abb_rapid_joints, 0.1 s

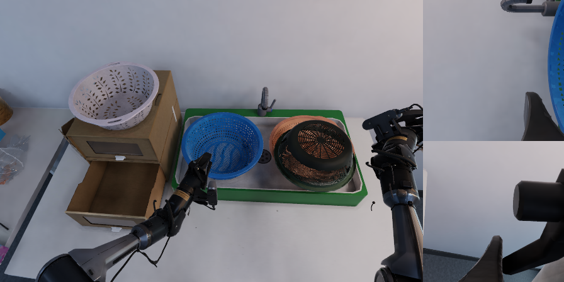R joints -12 93 -86 -51 30 5, 481 -453 332, 75 -56 -34, -10 -61 79, 68. L joints -35 88 -43 -13 -40 102, 408 90 244, 92 -39 -4, -3 3 -100, 34. Camera -6 -2 889, 60 11 -79, 9 -99 -6
T_ROB_R: MoveAbsJ [-12.0,92.6,-86.0,-51.2,29.6,4.5], vmax, fine, tool0;
T_ROB_R: g_MoveTo 67.7;
T_ROB_L: MoveAbsJ [-34.8,87.7,-43.2,-13.2,-40.4,102.4], vmax, fine, tool0;
T_ROB_L: g_MoveTo 33.7;

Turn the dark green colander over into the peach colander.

T_ROB_R: g_MoveTo 67.2;
T_ROB_L: MoveAbsJ [-39.8,93.0,-45.9,-15.5,-43.9,103.5], vmax, fine, tool0;
T_ROB_L: g_MoveTo 34.5;
